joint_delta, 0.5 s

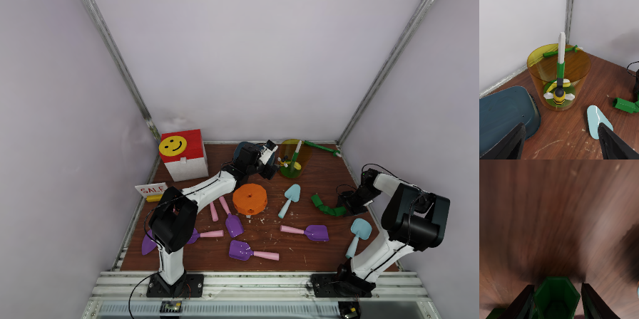R joints -27 109 70 -58 -9 48, 286 -419 20, -5 20 -98, -97 -25 0, 45. L joints -37 111 84 2 14 5, 433 -78 205, 55 -73 -41, -79 -61 4, 79. Camera -49 63 800, 64 1 -77, 0 -100 -1

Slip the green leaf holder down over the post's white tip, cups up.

R499502502498500494455 L499503502498499500501
